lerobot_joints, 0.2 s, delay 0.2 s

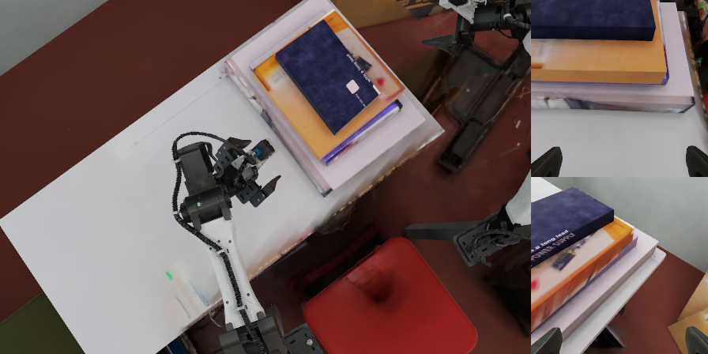R joints -21 120 105 -48 -55 -57, 498 -356 193, 54 67 -51, 77 -63 -2, 93. L joints -10 112 100 -58 46 62, 411 119 194, 12 -75 -65, -99 -17 2, 94. Camera 275 182 1283, 9 -5 -99, -49 -87 0
{"right_j1.pos": -21.3, "right_j2.pos": 119.9, "right_j3.pos": 104.7, "right_j4.pos": -47.8, "right_j5.pos": -55.4, "right_j6.pos": -57.1, "right_grip.pos": 99, "left_j1.pos": -9.6, "left_j2.pos": 112.0, "left_j3.pos": 99.9, "left_j4.pos": -57.6, "left_j5.pos": 45.9, "left_j6.pos": 61.5, "left_grip.pos": 100}

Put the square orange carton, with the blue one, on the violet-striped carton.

{"done": true}
